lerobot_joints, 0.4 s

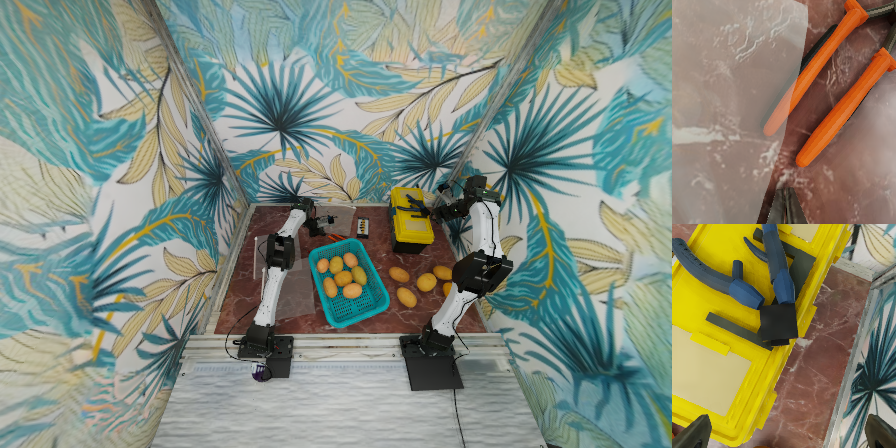R joints -20 114 124 -71 -14 -37, 464 -419 257, 51 8 -86, 34 -93 12, 93. L joints -11 157 145 -66 33 70, 526 104 18, 4 -56 -82, -100 -8 1, 0. Camera -107 58 905, 62 -2 -78, -1 -100 2
{"right_j1.pos": -20.0, "right_j2.pos": 113.9, "right_j3.pos": 123.8, "right_j4.pos": -70.9, "right_j5.pos": -13.5, "right_j6.pos": -37.1, "right_grip.pos": 99, "left_j1.pos": -11.5, "left_j2.pos": 157.1, "left_j3.pos": 144.6, "left_j4.pos": -66.1, "left_j5.pos": 33.1, "left_j6.pos": 70.5, "left_grip.pos": 0}

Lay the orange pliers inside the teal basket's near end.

{"right_j1.pos": -19.0, "right_j2.pos": 120.8, "right_j3.pos": 136.8, "right_j4.pos": -76.4, "right_j5.pos": -16.5, "right_j6.pos": -41.2, "right_grip.pos": 99, "left_j1.pos": -11.5, "left_j2.pos": 157.1, "left_j3.pos": 144.5, "left_j4.pos": -65.3, "left_j5.pos": 32.9, "left_j6.pos": 70.1, "left_grip.pos": 0}
